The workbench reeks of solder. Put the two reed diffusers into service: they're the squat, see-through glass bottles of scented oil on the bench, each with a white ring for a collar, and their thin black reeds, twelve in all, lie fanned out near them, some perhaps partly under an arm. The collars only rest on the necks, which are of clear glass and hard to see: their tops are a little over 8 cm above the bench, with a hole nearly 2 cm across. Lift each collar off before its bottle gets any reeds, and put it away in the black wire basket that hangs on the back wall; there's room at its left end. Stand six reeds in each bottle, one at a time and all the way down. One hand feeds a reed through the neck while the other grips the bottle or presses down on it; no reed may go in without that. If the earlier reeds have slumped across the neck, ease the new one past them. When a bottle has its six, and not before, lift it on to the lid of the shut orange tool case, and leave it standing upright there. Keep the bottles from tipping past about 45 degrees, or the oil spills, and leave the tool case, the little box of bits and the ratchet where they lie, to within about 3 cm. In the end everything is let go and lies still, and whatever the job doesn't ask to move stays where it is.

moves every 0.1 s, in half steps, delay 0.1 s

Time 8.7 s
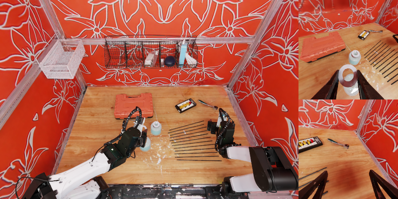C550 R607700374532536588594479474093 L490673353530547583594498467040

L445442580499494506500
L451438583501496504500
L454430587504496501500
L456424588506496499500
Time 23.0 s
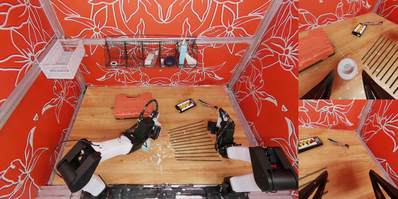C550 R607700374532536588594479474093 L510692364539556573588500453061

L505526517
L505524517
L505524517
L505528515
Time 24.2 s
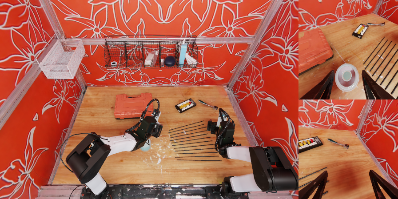C550 R607700374532536588594479474093 L513695368539555574589500454061

L498514498
L500508498
L498506498
L498506498
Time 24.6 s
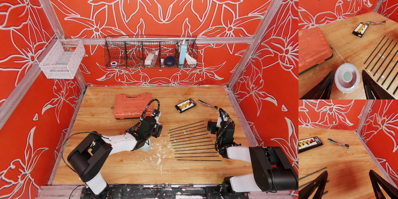C550 R607700374532536588594479474093 L513697369539556573588500453061

L498506498
L498506498
L497506496
L497504496
L497504496
L498504498
L498502498
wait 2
L497502496498500502472
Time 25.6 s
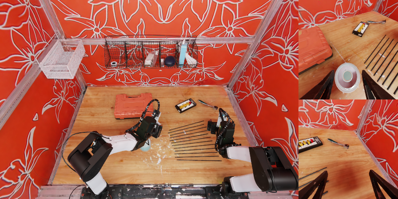C550 R607700374532536588594479474093 L513697369539557573588500453061

L495504495498500500472
L495504495500500500485
L497502496500500500494
L495502497498500502494
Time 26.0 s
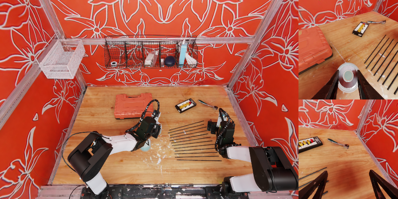C550 R607700374532536588594479474093 L513697368539556573588500453040

L495502497498500502494
L497492496498500502504
L497482496
L497470496
L497458496
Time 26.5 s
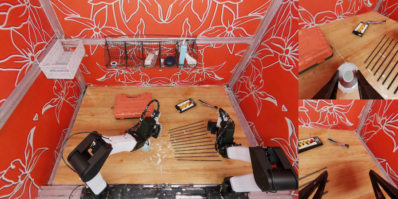C550 R607700374532536588594479474093 L512697368539557573588500453040

L502444502
L505430505
L495396517505498497500
L483370528505496497500
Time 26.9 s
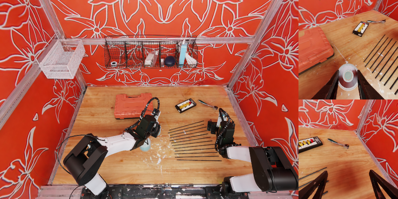C550 R607700374532536588594479474093 L512693368538559572588501453040

L458364553509490496500
L436376568511484496500
L421404575510482498500
L419418575508482500500
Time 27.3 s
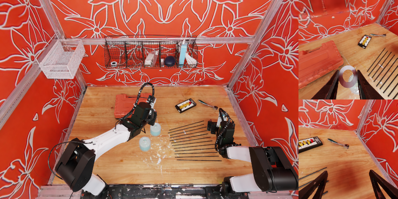C550 R607700374532536588594479474093 L504674377534553578592501460040

L426412578512484498500
L430404581514484497500
L431410585514484497500
L429418585512484498500
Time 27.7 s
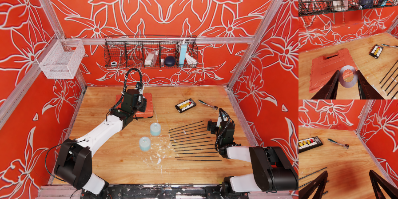C550 R607700374532536588594479474093 L488659393523546586596502473040

L429422585510484498500
L427420586510484498500
L429416585512484498500
L429416583512484498500
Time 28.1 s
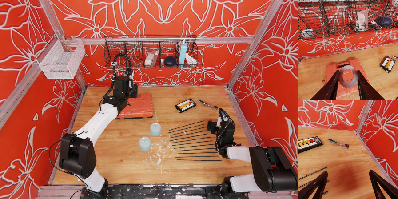C550 R607700374532536588594479474093 L476649406514542590599502483040

L429418583512484498500
L429420583509484496500
L440436579507486496500
L454452574505488497500
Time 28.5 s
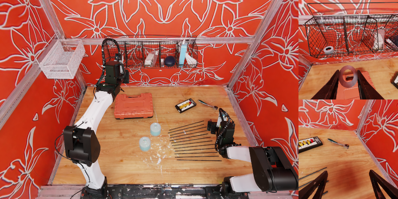C550 R607700374532536588594479474093 L462635422504534594600501496040

L470470563502492498500
L483488569
L490494571
L494500560500498498500
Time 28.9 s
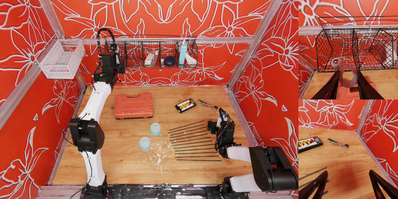C550 R607700374532536588594479474093 L458630434500532595600501500040

L498512551496500499500
L502520540494500499500
L502514538
L502516530496502499500
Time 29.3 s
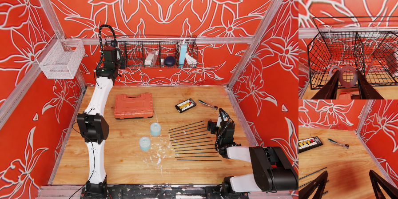C550 R607700374532536588594479474093 L457632441500532595600501500040

L500520520493502497500
L500518512493502497500
L501520506491500498500
L503520505494500499500
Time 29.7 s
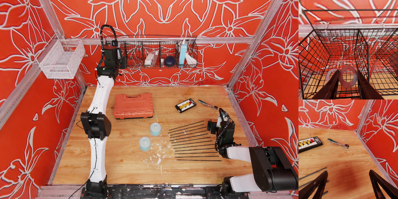C550 R607700374532536588594479474093 L457635445500535594600501500040

L503518505494500499500
L501522506494500499500
L504518507
L503514505
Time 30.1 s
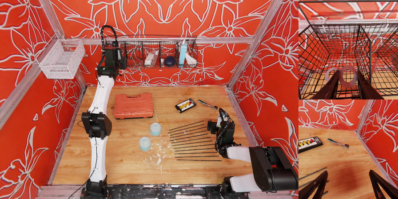C550 R607700374532536588594479474093 L457638445500539592600501500040

L503504505
L503498504
L503498504
L503498504
L503498504
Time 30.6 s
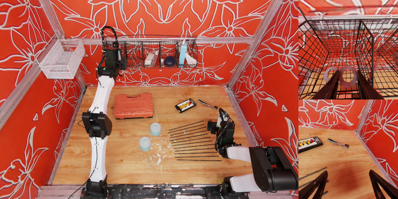C550 R607700374532536588594479474093 L457639445500539592600501500040

L503498504
hold
hold
hold
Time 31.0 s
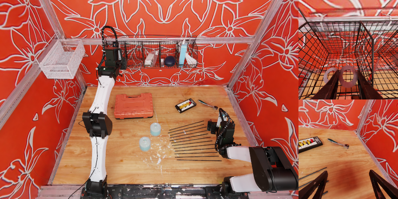C550 R607700374532536588594479474093 L457639446500539592600501500040

hold
hold
R490502500495492495460 L502500500500500500514
R480502502488482490460 L502500500500502500510
R466504503481470485460 L500500500500500500506
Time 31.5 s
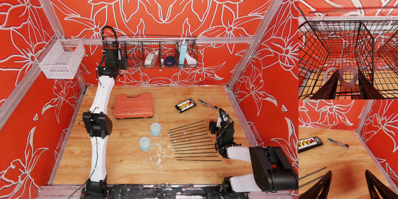C550 R606701374532536588594478475064 L457639446500539592600500500047

R456502505476462482462
R452500505476458480472 L500492471
R450504504473456479490 L501484443
R459510500476464482500 L501478434
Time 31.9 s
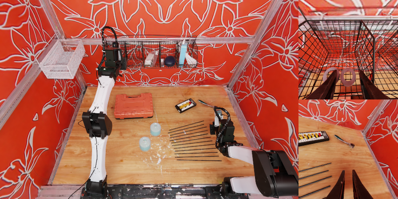C550 R602700375522542588595469492017 L457639445500539592600500500050

R461510500476466484500 L503476422498504500500
R461508498479468486500 L504474420504506499500
R459504500479468486500 L510472404506508499500
R465500499486474489500 L511472420504508499500
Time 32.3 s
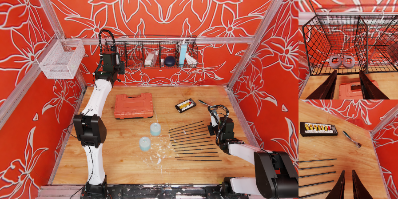C550 R598702375513551585592462509017 L456640433501542591600500499050

R465500499486472489500 L519470431512516500500
R465502497484472489500 L525476430518526496500
R461498500481468487500 L530498416516532497500
R467496500486474491500 L524478438518526498500
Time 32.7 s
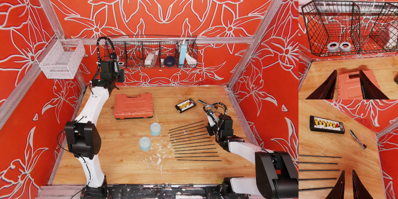C550 R595703375506557582588458523017 L458645421508545589600498492050

R467502496484472491500 L525468442524528497500
R464508493482472489500 L523474440524532497500
R458508496479468488500 L524496424522536496500
R467508496484474491500 L515482444520528498500
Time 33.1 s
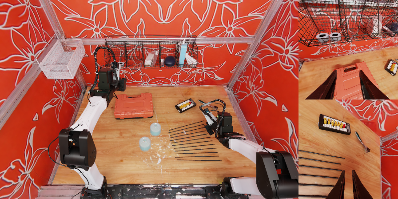C550 R591701376499561579581454536017 L462650410524543587597495476050

R468514494480474490500 L520482445522530498500
R467518490477472488500 L525484440522532498500
R460514494475468487500 L525502422520536498500
R468512494482474491500 L519490441518528498500
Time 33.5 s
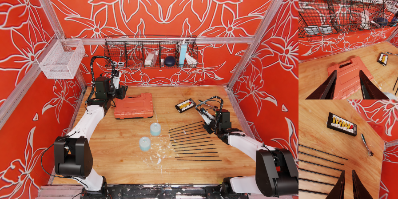C550 R588701376495566575575453547017 L465654402535540585593493465050

R469514490480474490500 L521488441520530498500
R467518486478472490500 L522492436522532498500
R461514489475468489500 L525510420520538496500
R467512490480474492500 L520498439518530498500
